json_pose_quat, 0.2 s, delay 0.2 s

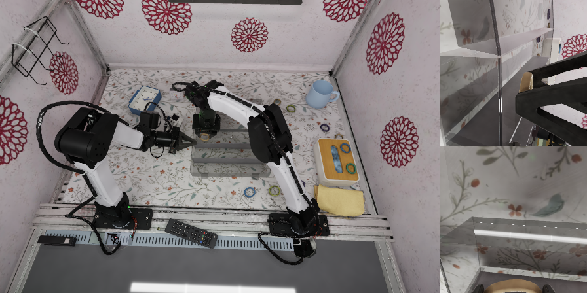R 322 37 58, -2 13 -99, 1 -99 -13, 38. L 290 81 54, 10 -94 -32, 3 -32 95, 0. Camera -178 -43 831, 50 2 -86, 3 -100 0
{"right": {"position": [0.322, 0.037, 0.058], "rotation": [0.067, -0.998, -0.006, 0.009], "gripper": 0.038}, "left": {"position": [0.290, 0.081, 0.054], "rotation": [0.580, 0.813, 0.041, 0.034], "gripper": 0.000}}

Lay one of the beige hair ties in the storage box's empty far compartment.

{"right": {"position": [0.325, 0.043, 0.022], "rotation": [0.067, -0.998, -0.008, 0.008], "gripper": 0.030}, "left": {"position": [0.290, 0.085, 0.045], "rotation": [0.566, 0.822, 0.054, 0.031]}}
